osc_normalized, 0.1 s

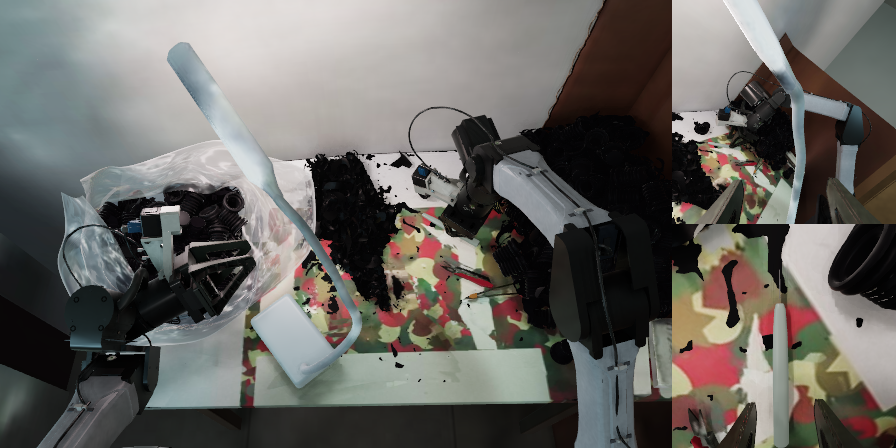R 453 -164 31, 11 15 -98, 84 -54 1, 42. L 271 166 278, 47 -88 11, -71 -30 64, 59. Camera -24 1 889, 49 6 -87, 2 -100 -6

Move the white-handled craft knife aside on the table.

[0.004, 0.004, -0.016, 0.000, -0.007, 0.000, 0.10, 0.000, -0.026, 0.007, -0.028, -0.014, -0.011, -0.27]
